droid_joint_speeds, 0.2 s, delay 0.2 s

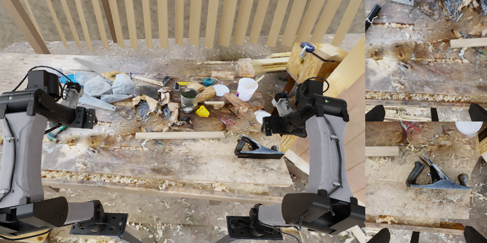R joints -14 79 97 -83 -6 -16, 284 -360 294, 42 1 -91, 5 -100 2, 84. L joints 13 75 99 -83 6 11, 275 354 325, 51 1 -86, 0 -100 -1, 92. Camera -125 -8 817, 64 0 -77, 2 -100 2

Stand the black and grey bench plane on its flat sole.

[0.13, 0.88, 0.25, 0.08, 0.11, -0.65, 0.58, 0.00, 0.00, 0.00, 0.00, 0.00, 0.00, 0.00]
